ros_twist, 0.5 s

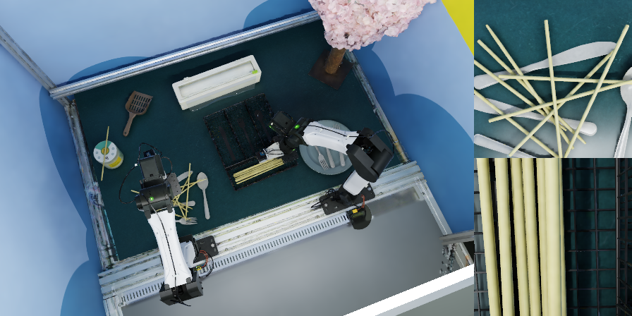R 227 -111 33, -1 31 -95, 100 5 1, 4. L 204 296 242, 37 1 -93, 2 -100 0, 18. Camera -124 168 1364, 28 -10 -95, -33 -94 0

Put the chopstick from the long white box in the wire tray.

right_twist: {linear: {x: 0.002, y: 0.001, z: 0.000}, angular: {x: 0.01, y: -0.01, z: 0.01}}
right_gripper: {position: 0.015}
left_twist: {linear: {x: 0.000, y: 0.000, z: 0.000}, angular: {x: 0.00, y: 0.00, z: 0.00}}
left_gripper: {position: 0.017}
